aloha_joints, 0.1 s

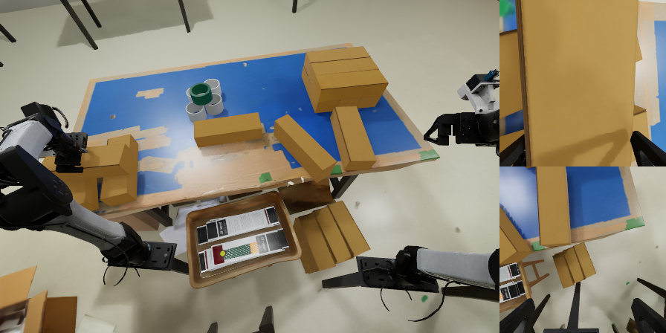R joints -12 77 98 -84 -5 -11, 278 -442 308, 47 -1 -88, -1 -100 1, 95. L joints 39 94 75 -47 -9 -61, 282 663 140, 20 37 -91, 95 15 27, 93. Camera -82 1 720, 52 8 -85, 7 -100 -5
[0.682, 1.639, 1.302, -0.828, -0.156, -1.066, 0.99, -0.210, 1.348, 1.717, -1.462, -0.089, -0.187, 1.00]

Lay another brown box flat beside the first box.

[0.625, 1.796, 1.489, -1.011, -0.248, -1.106, 1.00, -0.210, 1.348, 1.717, -1.462, -0.089, -0.187, 1.00]
